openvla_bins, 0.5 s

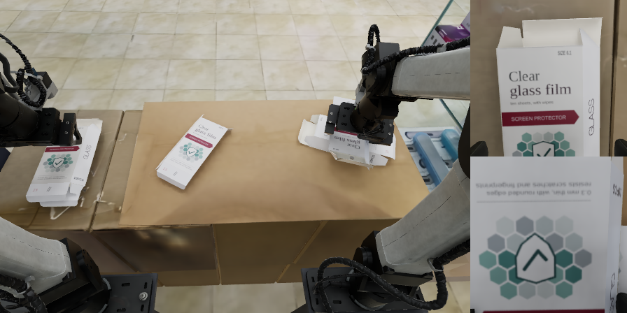R 279 -53 664, 8 29 95, 96 22 -15, 94. L -384 -36 584, -3 26 96, 100 -2 3, 93. Camera 550, 2 -58 -82

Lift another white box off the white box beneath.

128 128 128 128 128 128 255 128 128 127 128 128 128 255
